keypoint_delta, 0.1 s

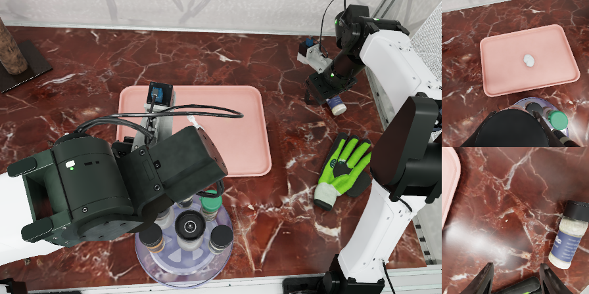R 303 621 459, -4 99 16, 85 -5 53, 51. L -51 453 209, 4 74 67, 99 3 -10, 38. Camera 711, 9 89 44, 100 -10 0

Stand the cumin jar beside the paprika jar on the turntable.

R507508511524506489529499480 L485491463459492513534494504
